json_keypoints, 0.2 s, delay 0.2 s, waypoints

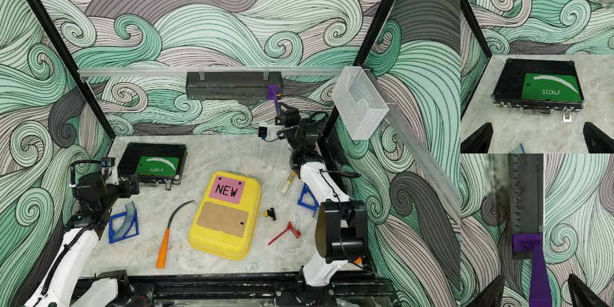R 532 -241 361, 96 29 4, -5 1 100, 64. L 338 324 228, 91 1 -42, 0 -100 -1, 91. Camera -126 -55 908, 64 0 -77, -1 -100 0
{"right": {"points": [417.7, -275.6, 356.1, 534.4, -241.4, 319.2, 530.4, -240.5, 403.1]}, "left": {"points": [228.9, 323.6, 278.8, 337.7, 268.8, 227.3, 337.4, 379.8, 228.3]}}

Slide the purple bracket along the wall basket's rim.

{"right": {"points": [438.8, -270.4, 359.0, 556.8, -239.8, 323.4, 552.0, -238.4, 407.0]}, "left": {"points": [228.9, 323.4, 277.0, 338.2, 268.8, 226.5, 337.6, 379.8, 227.2]}}
